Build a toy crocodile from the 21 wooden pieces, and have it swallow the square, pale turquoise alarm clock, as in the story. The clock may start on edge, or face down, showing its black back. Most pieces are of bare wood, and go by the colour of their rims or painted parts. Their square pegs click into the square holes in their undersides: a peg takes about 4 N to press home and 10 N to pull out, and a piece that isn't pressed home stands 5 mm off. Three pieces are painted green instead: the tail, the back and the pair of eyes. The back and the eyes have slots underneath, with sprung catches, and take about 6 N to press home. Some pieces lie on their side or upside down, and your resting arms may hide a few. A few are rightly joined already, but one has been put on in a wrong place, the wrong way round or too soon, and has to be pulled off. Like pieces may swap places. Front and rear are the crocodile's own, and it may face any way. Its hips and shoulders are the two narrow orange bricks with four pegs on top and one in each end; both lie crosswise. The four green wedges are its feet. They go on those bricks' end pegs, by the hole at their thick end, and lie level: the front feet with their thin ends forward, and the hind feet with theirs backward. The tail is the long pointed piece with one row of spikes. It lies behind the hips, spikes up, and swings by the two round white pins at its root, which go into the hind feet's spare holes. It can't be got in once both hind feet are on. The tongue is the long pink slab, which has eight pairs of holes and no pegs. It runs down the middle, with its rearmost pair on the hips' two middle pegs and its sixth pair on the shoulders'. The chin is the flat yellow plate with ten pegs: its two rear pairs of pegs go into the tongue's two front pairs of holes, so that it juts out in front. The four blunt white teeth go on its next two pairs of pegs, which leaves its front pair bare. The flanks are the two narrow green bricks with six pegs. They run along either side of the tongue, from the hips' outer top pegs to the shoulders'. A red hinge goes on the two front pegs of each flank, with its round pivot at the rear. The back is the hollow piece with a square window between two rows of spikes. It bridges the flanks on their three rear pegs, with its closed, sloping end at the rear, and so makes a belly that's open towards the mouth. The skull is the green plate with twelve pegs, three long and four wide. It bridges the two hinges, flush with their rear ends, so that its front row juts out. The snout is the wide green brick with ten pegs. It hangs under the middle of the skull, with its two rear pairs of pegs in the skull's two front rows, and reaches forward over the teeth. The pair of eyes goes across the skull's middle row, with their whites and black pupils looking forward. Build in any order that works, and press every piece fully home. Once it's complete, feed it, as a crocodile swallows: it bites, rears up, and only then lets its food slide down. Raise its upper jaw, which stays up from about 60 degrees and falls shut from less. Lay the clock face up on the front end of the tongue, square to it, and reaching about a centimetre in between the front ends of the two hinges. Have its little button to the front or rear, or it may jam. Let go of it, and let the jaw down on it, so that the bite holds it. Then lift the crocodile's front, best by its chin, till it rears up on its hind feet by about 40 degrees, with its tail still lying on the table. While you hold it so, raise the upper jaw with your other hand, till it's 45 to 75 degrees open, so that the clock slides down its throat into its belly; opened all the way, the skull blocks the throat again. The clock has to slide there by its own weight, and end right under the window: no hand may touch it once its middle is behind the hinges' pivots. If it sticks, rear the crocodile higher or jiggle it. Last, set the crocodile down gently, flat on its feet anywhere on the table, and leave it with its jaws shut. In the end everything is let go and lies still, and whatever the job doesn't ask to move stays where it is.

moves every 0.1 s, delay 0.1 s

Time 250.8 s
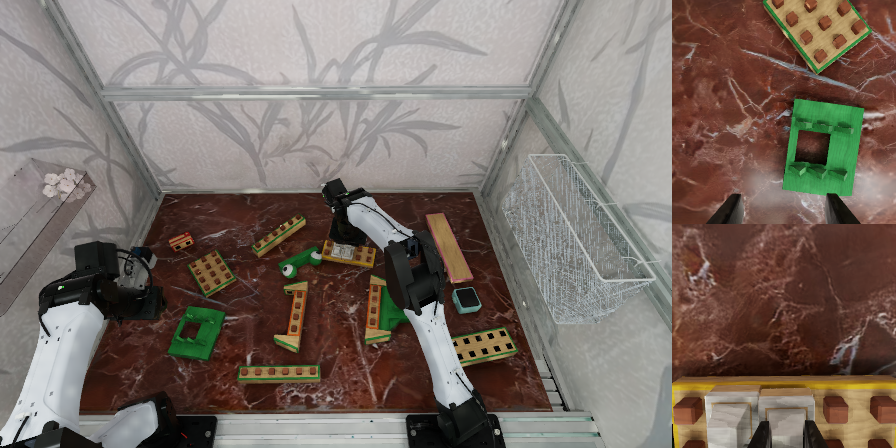C550 R510709405506596529597501478019 L396680340500591541600501500047

R500500503
R500500503
R500500503
R500500503
R502507497498500499500
R503515490494500499500
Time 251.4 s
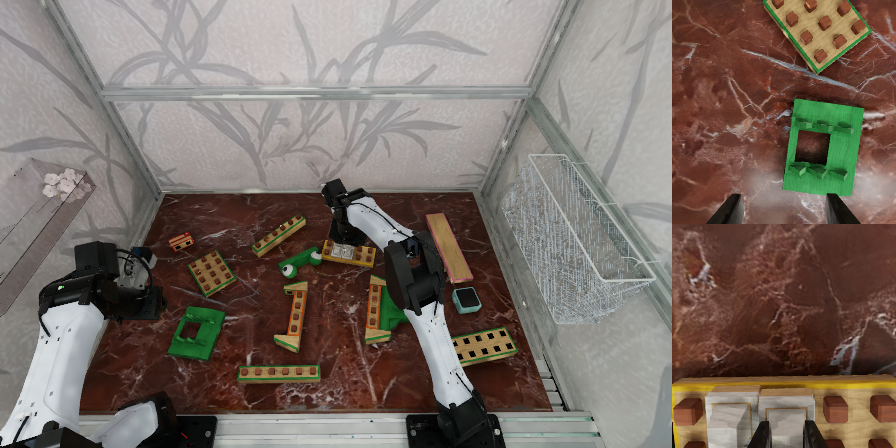C550 R510709405506595529597501477019 L396680340500591541600501500047

R506532480488499497500
R509548470482499496500
R509546470482499496500
R508542471483499496500
R509542472483499496500
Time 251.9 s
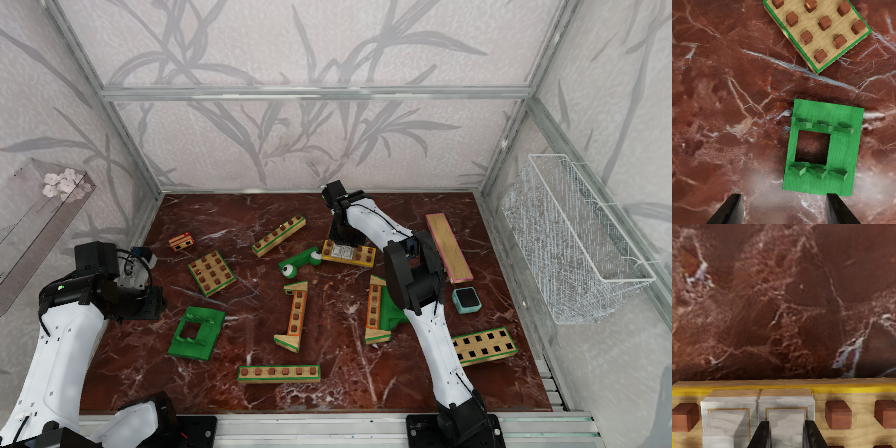C550 R510711405506595530597501477019 L396680340500591541600501500047

R509542472483499496500
R506519483490500497500
R502497495497500499500
R502493497498500500500
R500488500500500500500
R500489499
R501489499
R501490499
R500490499
R500490499
R500490499
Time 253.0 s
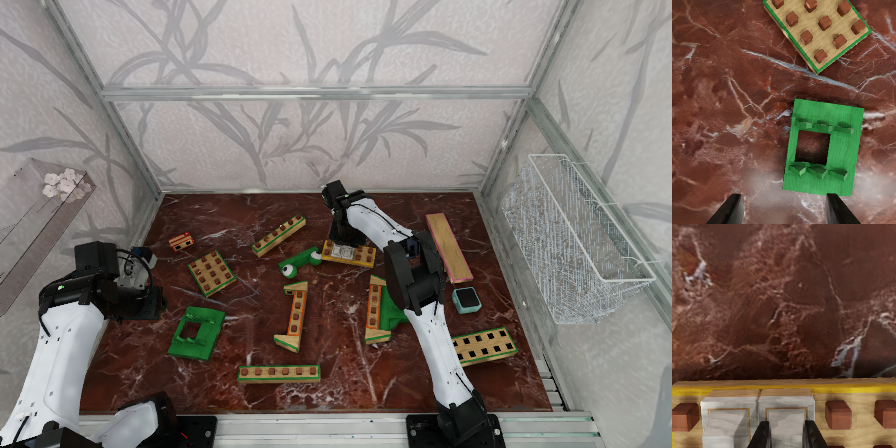C550 R510710405506595529597501477019 L396680340500591541600501500047

R500491500
R500494499
R500496499
R500498499
hold
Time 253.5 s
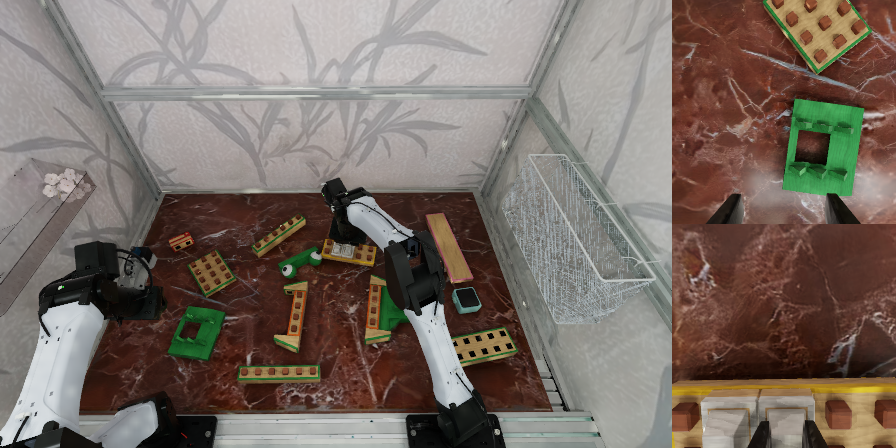C550 R510709404507596529597500477019 L397680340500591541600501500047

R500498500
R500498501
R500498501
R500498501
R500498501
R499498501
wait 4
R500502500
R500505500
R500508500
R501512498
R502513497498500499509
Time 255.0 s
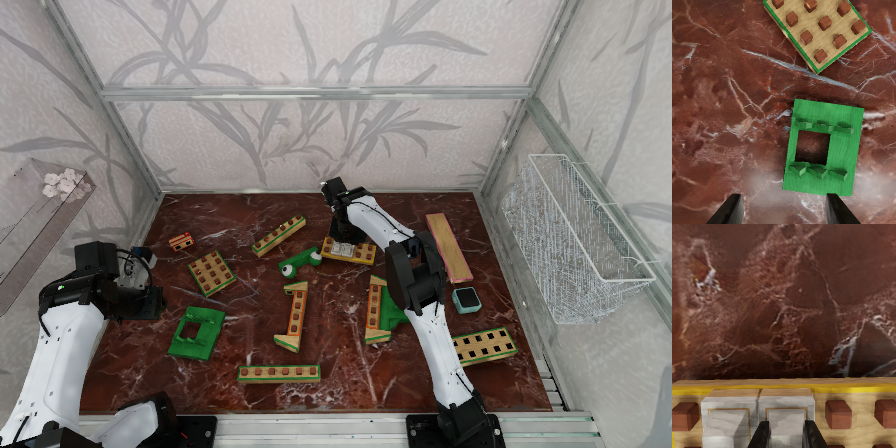C550 R510708405506595530597501477019 L397680340500591541600501500047

R502511497498500499509
R501508498498500500506
R501508497
R502508497
R502509497
